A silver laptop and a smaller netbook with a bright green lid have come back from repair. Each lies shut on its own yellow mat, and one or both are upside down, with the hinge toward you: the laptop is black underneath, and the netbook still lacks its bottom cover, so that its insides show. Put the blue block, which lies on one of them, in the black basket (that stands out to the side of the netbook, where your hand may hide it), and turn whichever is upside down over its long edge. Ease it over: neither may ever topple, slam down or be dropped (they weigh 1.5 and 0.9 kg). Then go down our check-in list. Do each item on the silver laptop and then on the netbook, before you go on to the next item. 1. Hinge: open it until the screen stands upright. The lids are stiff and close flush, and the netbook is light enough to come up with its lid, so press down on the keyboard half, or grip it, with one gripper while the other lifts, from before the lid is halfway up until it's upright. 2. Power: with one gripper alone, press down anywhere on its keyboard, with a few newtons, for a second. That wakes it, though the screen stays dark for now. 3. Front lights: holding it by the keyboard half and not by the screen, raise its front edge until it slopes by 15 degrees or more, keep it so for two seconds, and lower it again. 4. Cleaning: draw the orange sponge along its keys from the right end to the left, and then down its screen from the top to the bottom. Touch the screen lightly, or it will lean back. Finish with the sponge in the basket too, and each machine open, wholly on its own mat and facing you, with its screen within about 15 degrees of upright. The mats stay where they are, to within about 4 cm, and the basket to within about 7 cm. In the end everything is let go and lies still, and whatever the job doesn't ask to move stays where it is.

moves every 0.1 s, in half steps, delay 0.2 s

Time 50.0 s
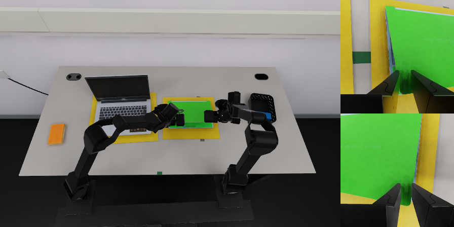C560 R565731379471591531596527511017 L506731377525582551596474494017

R487466515474498501500 L513458514475504497500
R489482508484498503500 L513474505487504496500
R490492502495498503500 L512486500497502495500
R489500498 L513494493
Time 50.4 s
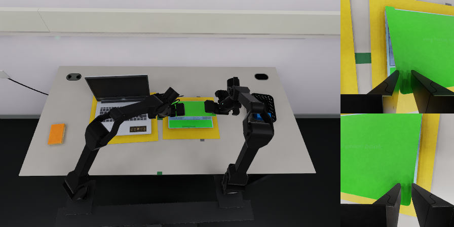C560 R565724382472595514596528506017 L506724380526590535596473499017

R489500498 L513492495
R489500498 L513492495
R490500500 L513492495
R489500498 L515492495
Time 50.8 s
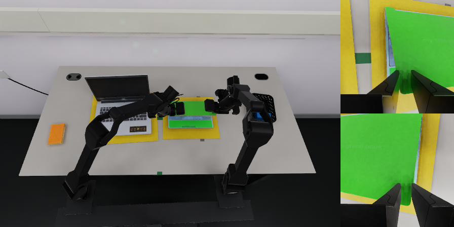C560 R565724382472595514596528505017 L506724380526590536596473499017

R489498498 L513492495
R500502498500500498500 L502498498500500500500
R512504500499502494500 L488504502501498504500
R515498501 L487496505
R517492505 L482490504
R520482490507498496500 L484482491506506501500
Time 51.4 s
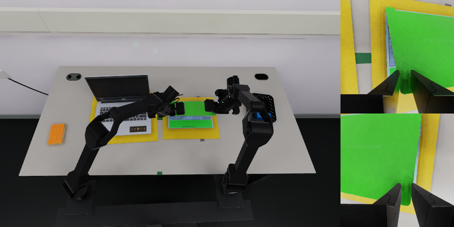C560 R566724382472595514596527505016 L506724380526590536596472499016

R519474472515498495500 L485478475513510504500
R507474454527496491494 L490478459525518503494
R498478447534496489494 L489478455531522504494
R460500455542494487495 L503510467538528505495
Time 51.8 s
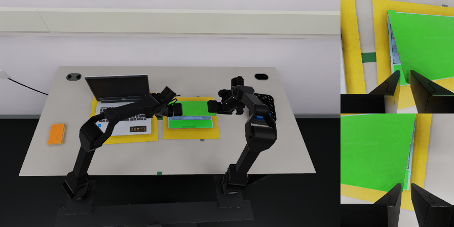C560 R569720377475594523597524509014 L502720376528587541596474490013

R432520465546494487500 L518540480540528506500
R418530470546494487500 L524560489542530506500
R425526472545496489500 L528562488544530505500
R446524486535496491493 L527560491540528504500
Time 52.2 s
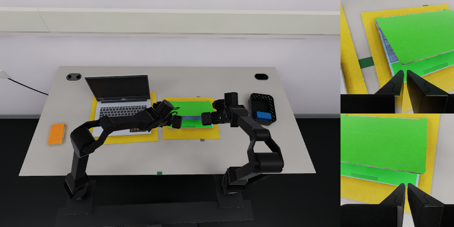C560 R558722370481585550598510520007 L505725371535574557592483465007

R461520500523498493493 L523554493534524505500
R482518522511500496500 L516548501525516503493
R493522536 L509544506517510503493
R502518540 L505538513508504500500
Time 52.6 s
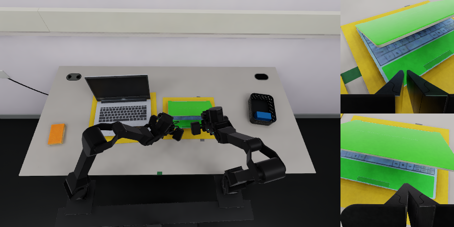C560 R550726369485575564597500523000 L510737370544560566584497446001

R498514533 L501534516
R500508518 L502524508
R499504506 L500516502
L500512498498502502500
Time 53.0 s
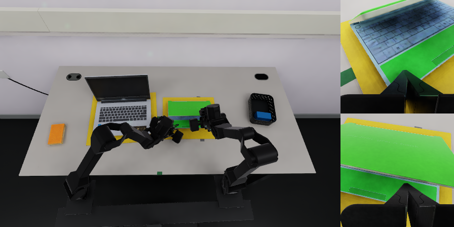C560 R550729376485575565598500522000 L510744372545558568584499445000

L497512496
L495512495496502503500
L493516493
L494514493
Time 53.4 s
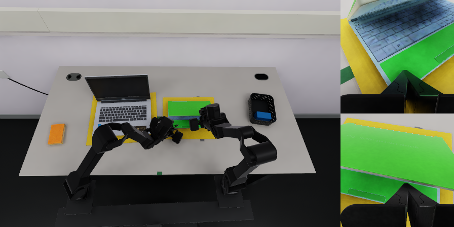C560 R550729376485575564598500522000 L510744372545558567583499445000

L494512493
L495512495
L494512493
L495512495
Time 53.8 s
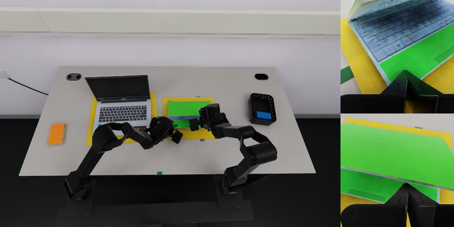C560 R550729376485575564598500522000 L510744372546558567583498445000

L495512495
L497510495
L495510495
L495512495
L495512495
R500478512502500500500 L495512495
R499454525 L495510495
R500442539 L495512495
R501438545 L495512495
R501436555 L495510495
R500440559 L495512495
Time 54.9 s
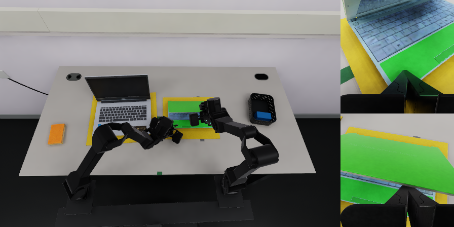C560 R550720382485575564597500522000 L510744372546558567583498445000

R501448565 L495512495
R499456567 L495512495
R498464570 L495512495
R500472571 L495512495
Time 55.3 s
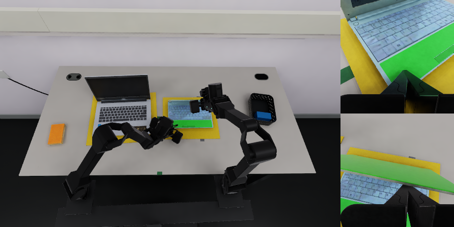C560 R549711395485575564597500522000 L510744372546558567583498445000

R500480569 L495512495
R500486569 L495512495
R500492553 L495512495
R501496536 L495512495
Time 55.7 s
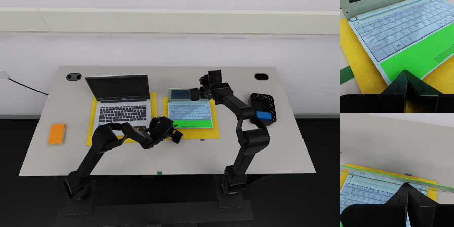C560 R549707409485575564597500522000 L510744372546558567583498445000

R501500516 L495512495
R501500504 L495512495
R500502492 L500496500498498502500
R500504482 L503484504502498500500
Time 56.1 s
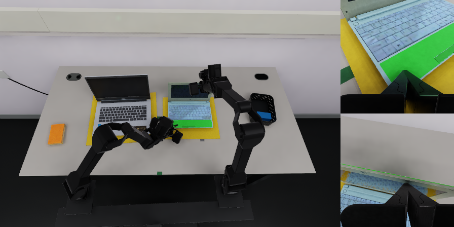C560 R549706414485575564597500522000 L510744372546558567583498445000

R501506465 L501464504
R501502455 L498450502
R492524449498500500500 L465458509494494501500
R483542448494500499500 L432478516491488504500
